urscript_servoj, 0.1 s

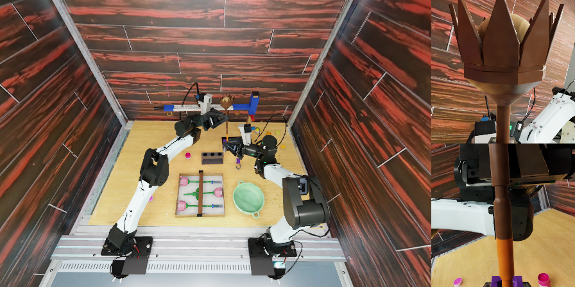R joints 6 92 47 52 -66 23, 369 -105 269, 30 95 4, 91 -27 -30, 20. L joints -30 150 135 86 63 -82, 404 -98 388, -31 -85 43, -88 43 22, 7. Camera -112 -47 859, 63 -2 -78, 0 -100 2
servoj([0.1129, 1.6073, 0.8200, 0.9104, -1.1459, 0.4099]) # right
rq_move(200) # right
servoj([-0.5183, 2.6178, 2.3498, 1.5046, 1.0949, -1.4386]) # left
rq_move(234) # left

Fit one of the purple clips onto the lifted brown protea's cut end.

servoj([0.1132, 1.6065, 0.8184, 0.9119, -1.1440, 0.4098]) # right
rq_move(255) # right
servoj([-0.5174, 2.6224, 2.3595, 1.5024, 1.1171, -1.4409]) # left
rq_move(255) # left
